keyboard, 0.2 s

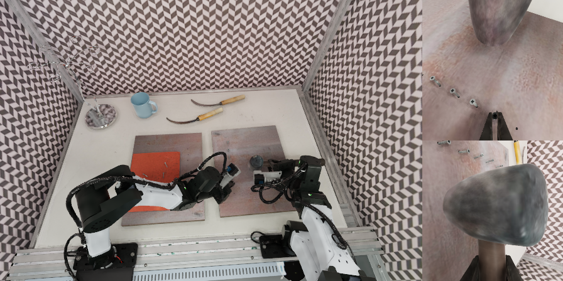R 215 737 372, -35 54 76, -3 -82 57, 24. L 70 799 320, 71 59 40, 52 -5 -85, 5. Camera 847, -1 84 54, 100 1 0

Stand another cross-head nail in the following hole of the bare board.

R> x24 L> f1 x5
